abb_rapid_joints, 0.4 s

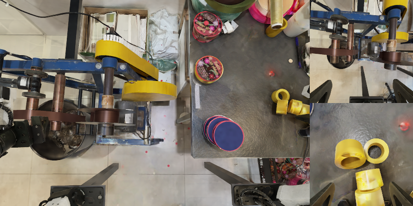R joints -34 113 94 -81 -28 -93, 324 -473 82, 15 47 -87, 84 -52 -14, 82. L joints 13 78 97 -85 7 10, 272 395 253, 43 -2 -90, 3 -100 3, 94. Camera 233 53 843, 14 0 -99, -1 -100 0
T_ROB_R: MoveAbsJ [-34.2,112.5,94.2,-80.9,-28.4,-93.0], vmax, fine, tool0;
T_ROB_R: g_MoveTo 82.2;
T_ROB_L: MoveAbsJ [13.3,77.6,97.0,-84.6,6.7,10.2], vmax, fine, tool0;
T_ROB_L: g_MoveTo 94.0;

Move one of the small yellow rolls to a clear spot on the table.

T_ROB_R: MoveAbsJ [-34.3,96.9,78.6,-58.4,-26.7,-70.2], vmax, fine, tool0;
T_ROB_R: g_MoveTo 88.3;
